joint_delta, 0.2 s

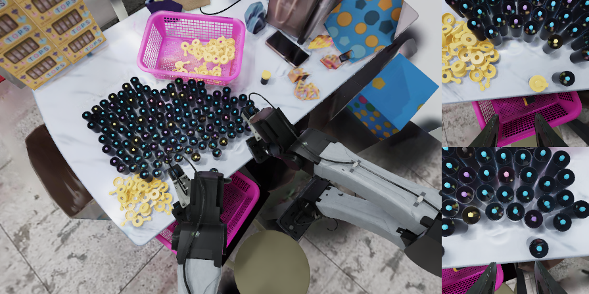R joints 0 58 33 -37 6 10, 243 -249 91, 47 -11 -87, -21 -98 1, 42. L joints -51 86 63 -45 -17 -33, 253 1 129, 45 -8 -89, -23 -97 -3, 40. Camera 156 -1 762, 21 -23 -95, -73 -69 1

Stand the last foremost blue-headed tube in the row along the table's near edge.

R618589559479609726501 L610362445463567629499
